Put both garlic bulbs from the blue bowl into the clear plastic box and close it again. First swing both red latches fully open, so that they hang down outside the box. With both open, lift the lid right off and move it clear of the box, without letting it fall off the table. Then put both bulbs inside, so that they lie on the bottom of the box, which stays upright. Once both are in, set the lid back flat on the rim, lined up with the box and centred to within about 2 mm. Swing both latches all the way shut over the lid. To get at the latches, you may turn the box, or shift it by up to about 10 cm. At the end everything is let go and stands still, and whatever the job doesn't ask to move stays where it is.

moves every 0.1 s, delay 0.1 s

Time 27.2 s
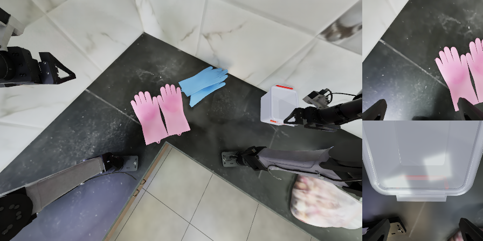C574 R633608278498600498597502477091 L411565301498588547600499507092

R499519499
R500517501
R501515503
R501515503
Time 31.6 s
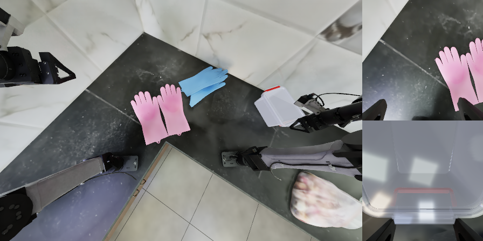C574 R646616279499600498592501540076 L411565301498588547600499507092

R516499504499473501490
R513499504499477501490
R511499504499479501490
R510499504499481501490
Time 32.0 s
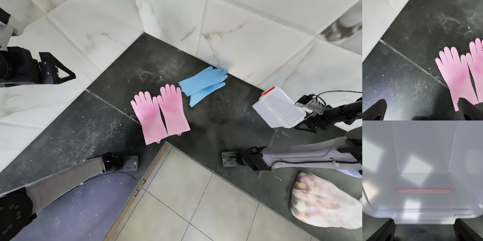C574 R650616281500600498581501558076 L411565301498588547600499507092

R510499504499482501490
R509499504499483501490
R506500502499487501490
R503500500499491501490
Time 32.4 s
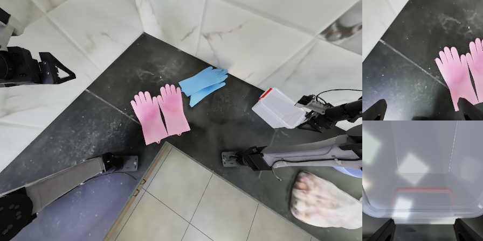C574 R652616282500600498573501568076 L411565301498588547600499507092

R502500500499494501490
R502500500499495501490
R502500500499496501490
R502500500499496501490
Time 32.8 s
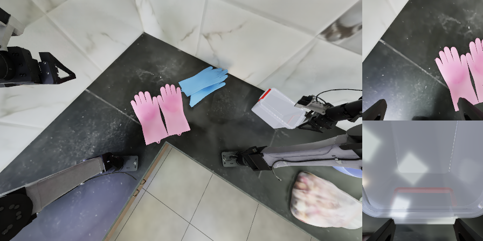C574 R652616282500600498571501570076 L411565301498588547600499507092

R502500499499497501490
hold
hold
R499500498
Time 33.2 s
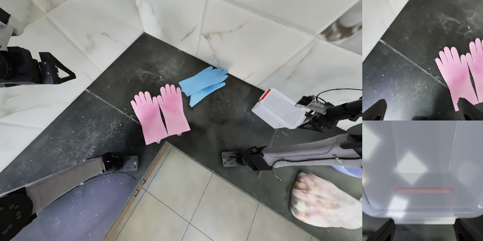C574 R653616283500600498569501573076 L411565301498588547600499507092

R498500498
R498500498
R498500498
R498500498
R498500498
R498500498
R498500498
R498500498
R498500499
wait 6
R499500499500500500517
R499500499500500500517
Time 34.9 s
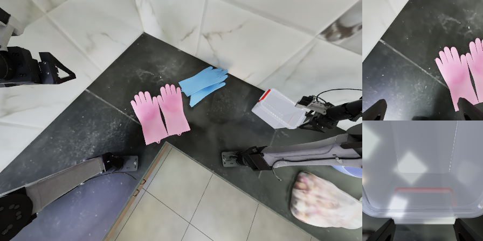C574 R653616282499600498569502573078 L411565301498588547600499507092

R499500500500500500513
R503500502
R504500503
R504500503
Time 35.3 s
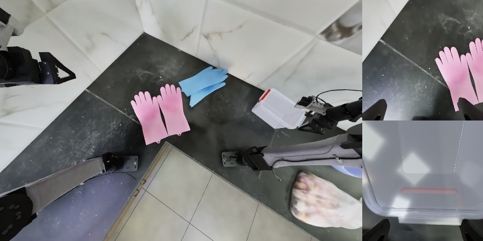C574 R652616282497600496569504573091 L411565301498588547600499507092

R504500503
R504500503
R504500503
R504500503
R503500502
R501500501
hold
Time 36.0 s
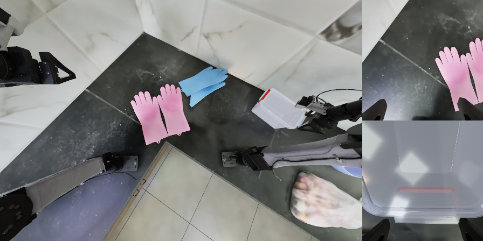C574 R653617282499600497569503573091 L411565301498588547600499507092

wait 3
R501493499
R502487498
R504476496
R506465494
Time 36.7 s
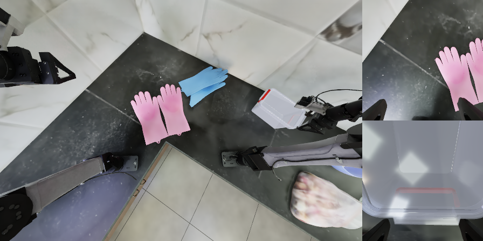C574 R653616282499600497569502572091 L411565301498588547600499507092

R500463498502507501500
R491469502504514502500
R480478508505520504500
R477480515508524503500
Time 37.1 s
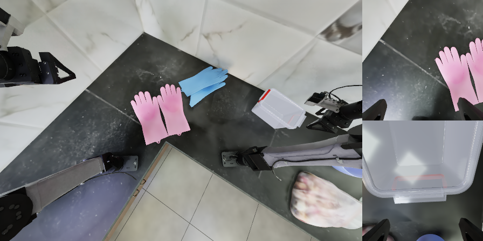C574 R655609282500600499576500565091 L411565301498588547600499507092

R475480519510526502500
R473483522511526503500
R473488523511527503500
R477491524511528502500
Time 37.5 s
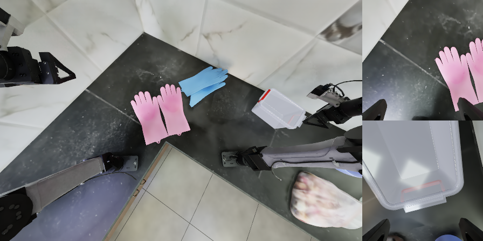C574 R649605286500600506589497545091 L411565301498588547600499507092

R479491526512528501500
R481490527513529500500
R483490528514529499460
R484491528514529499460
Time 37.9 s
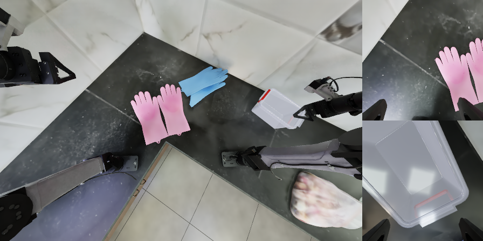C574 R642605292502599512598496521073 L411565301498588547600499507092

R485491529514529499466
R486491529514529499487
R486492530514529498493
R487492529514529498500
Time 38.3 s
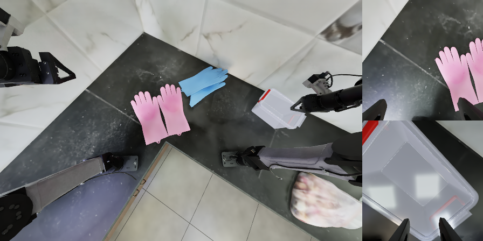C574 R635606297505598518600496495040 L411565301498588547600499507092

R488492529514529498500
R491492527514530497500
R492493527514530496500
R493493526513530496500
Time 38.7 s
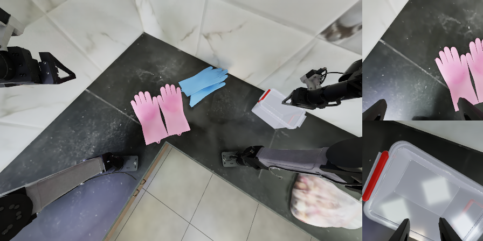C574 R629607304510597524595498470039 L411565301498588547600499507092

R499491521511523496500
R501491520511522496500
R501492518511520496500
R498493518511519495500
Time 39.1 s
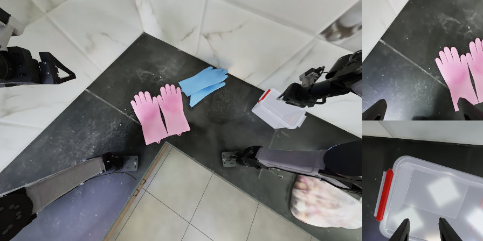C574 R626609308515595526587500451039 L411565301498588547600499507092

R500491515510514495500
R504491514509513495500
R505492513509513495500
R503494513509512495500
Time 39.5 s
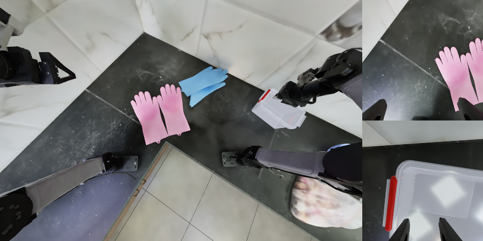C574 R624610310519594527581501441039 L411565301498588547600499507092

R502495513509512496500
R503494513509512495500
R505491513509510495500
R505490511508507495500
